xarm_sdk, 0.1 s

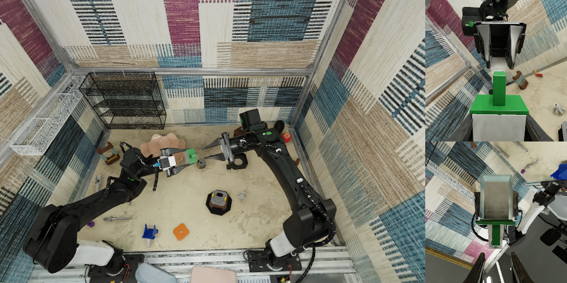R 275 -56 346, -6 96 -29, -77 -22 -60, 29. L 290 11 305, 21 -97 9, -77 -22 -60, 47. Camera -132 -73 893, 64 -1 -77, -3 -100 -1
right.set_servo_cartesian([275.2, -55.6, 345.6, -115.6, 48.7, -16.5])
right.set_gripper_position(267)
left.set_servo_cartesian([290.1, 10.7, 305.3, -81.6, -52.6, -174.5])
left.set_gripper_position(434)

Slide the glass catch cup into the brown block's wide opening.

right.set_servo_cartesian([274.6, -49.3, 344.4, -115.5, 48.3, -16.5])
right.set_gripper_position(265)
left.set_servo_cartesian([290.1, 10.6, 303.4, -82.1, -53.4, -173.9])
left.set_gripper_position(330)
